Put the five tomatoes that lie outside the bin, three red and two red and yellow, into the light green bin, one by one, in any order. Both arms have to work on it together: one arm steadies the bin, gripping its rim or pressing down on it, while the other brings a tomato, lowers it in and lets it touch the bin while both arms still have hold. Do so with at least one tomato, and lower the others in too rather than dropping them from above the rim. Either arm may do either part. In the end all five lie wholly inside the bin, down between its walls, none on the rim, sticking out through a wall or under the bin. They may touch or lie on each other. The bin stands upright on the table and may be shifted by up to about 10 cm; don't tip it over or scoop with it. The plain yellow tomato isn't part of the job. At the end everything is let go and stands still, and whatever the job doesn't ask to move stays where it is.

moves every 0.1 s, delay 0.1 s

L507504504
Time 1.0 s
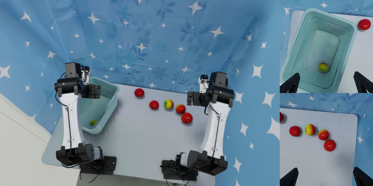C555 R580672355503588547600501493095 L443671365504587549600499494095

L515508508501502500500
L529515515501503500500
L539518520502503501500
L548518525504502501500
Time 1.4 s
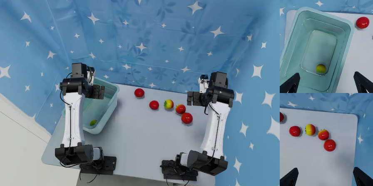C555 R580672355503588547600501493095 L449675367506588547599499490095

L551519529505500502500
L553520532505499502500
L553521534505498502500
L553521535505497502500
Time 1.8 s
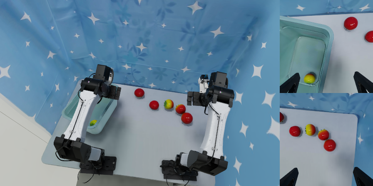C555 R580672355503588547600501493095 L469683374508588547598502480095

L553521535505497502500
L553523536506498501500
L553523537506500500500
L549524541508502499500
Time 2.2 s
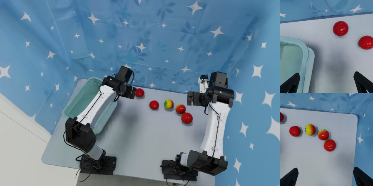C555 R580672355503588547600501493095 L487693382507588547597505477095

L547525544509504497500
L537530548510508495500
L530535550511511493500
L521538544510512493500
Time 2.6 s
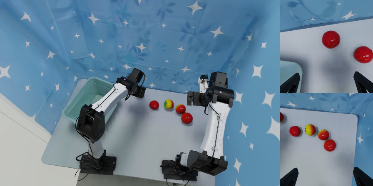C555 R580672355503588547600501493095 L501705393511586550596505471095

L513540540508512493500
L509530531507510494500
L509520524506508495500
L510508516505506496500
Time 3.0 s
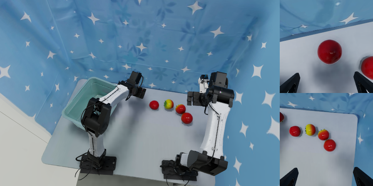C555 R580672355503588547600501493095 L503719403519583552593502464095

L509502510504505497500
L505501506502503498500
L502502504
L501504502
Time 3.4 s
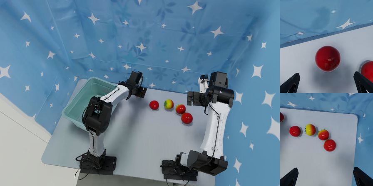C555 R580672355503588547600501493095 L505719405523581555592501461095

L500504502
L500504502
L500504501
L500502500
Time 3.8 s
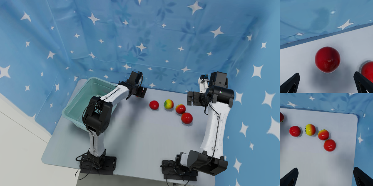C555 R580672355503588547600501493095 L505720406524580554592500460095

hold
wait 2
L502507503
L503514506
L506528510
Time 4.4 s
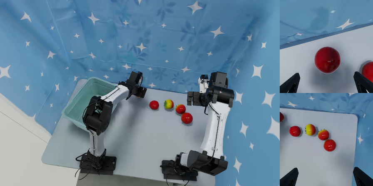C555 R580672355503588547600501493095 L506721406524580554591500459095

L508538513
L508542514
L508539515
L507528513
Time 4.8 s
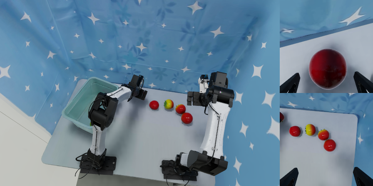C555 R580672355503588547600501493095 L507734409523582552591500459095

L507518513504500499500
L505507509504500499500
L504501506503500499500
L502499504
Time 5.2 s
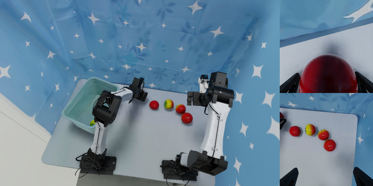C555 R580672355503588547600501493095 L509741412524581553591500459095

L501500502
hold
L501502501
L501503500500500501460
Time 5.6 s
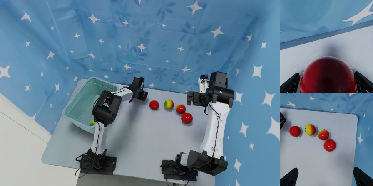C555 R580672355503588547600501493095 L509741413524580554591500459095

L500503500500500501460
L501501500500500500460
L501500500500500500460
L501501500500500500460
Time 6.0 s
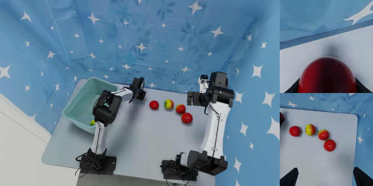C555 R580672355503588547600501493095 L509741413524581554591500459067

L501501500500500500460
L499494498
L498487495
L495472489500497499490
L492457482500495499490
R490502502500501501500 L487438475502492498490
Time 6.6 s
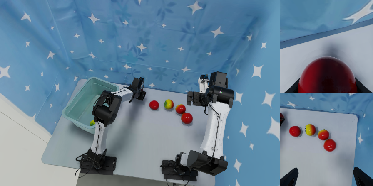C555 R580672355503588547600501493095 L508741412523581553591500459067

R481503504500502502500 L485422473504489496490
R463506508500503504500 L481419469504487495490
R452507511500506506500 L477425466503485495490
R443508514501509507500 L468435463500484495490
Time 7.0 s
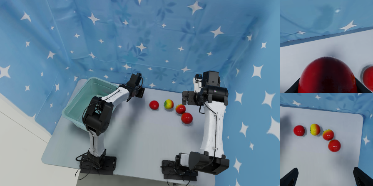C555 R572674357500589546600503495095 L505719405522577559594498467067

R439509516501513508500 L463442462499484495490
R439511519500515509500 L454448462499485495490
R438513521500517509500 L447451463499485495490
R439512522500517509488 L436459466500484494490
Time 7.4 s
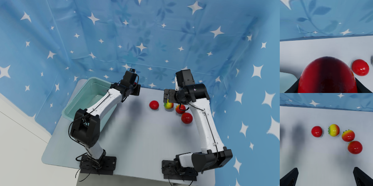C555 R549678361494589545599510493095 L496700396519575564597493478067

R437509522502517509488 L433466468500485493490
R437504523503517510478 L432480469500487492490
R435500524505517510484 L434488471500489492490
R434498525505516511479 L436498473500492492490
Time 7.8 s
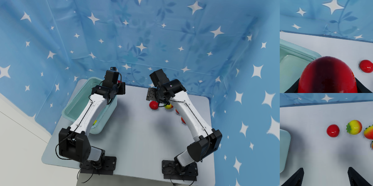C555 R526684366492590542597516484072 L472690389511572568599488496067

R434499524504515511487 L438502475502494492490
R434501523503515511493 L441505478503496492490
R434502522503514510500 L444505480504498492490
R433504522503513510500 L452501486506500493490
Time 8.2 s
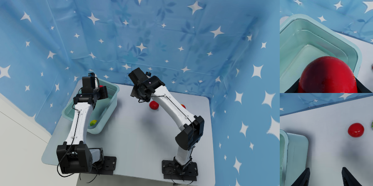C555 R503687373488589544593526474055 L447694382506573568597480512067

R434506521502513509500 L459498489508501494490
R442509521502512508500 L473495493508503496490
R450513518501511506500 L482493495508504497490
R469515512500508503500 L495491499507505499490
